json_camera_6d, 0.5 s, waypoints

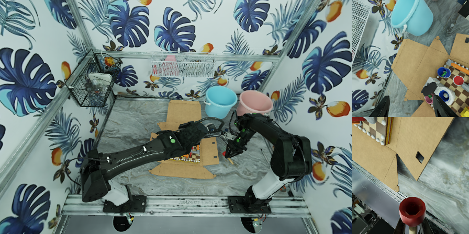R 282 210 791, -44 80 41, 81 16 56, 19. L 79 54 703, 27 -29 92, 38 91 18, 55. Camera 854, 3 -64 -76
{"right": {"position": [0.282, 0.210, 0.791], "rotation": [-0.385, -0.577, 0.721, 0.812, 0.159, 0.561], "gripper": 0.019}, "left": {"position": [0.079, 0.054, 0.703], "rotation": [0.887, -0.299, -0.352, 0.378, 0.908, 0.181], "gripper": 0.055}}

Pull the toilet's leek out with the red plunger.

{"right": {"position": [0.147, 0.144, 0.787], "rotation": [-0.135, -0.287, 0.948, 0.670, 0.679, 0.300], "gripper": 0.013}, "left": {"position": [0.049, 0.110, 0.694], "rotation": [0.989, 0.047, -0.139, -0.037, 0.996, 0.078], "gripper": 0.056}}
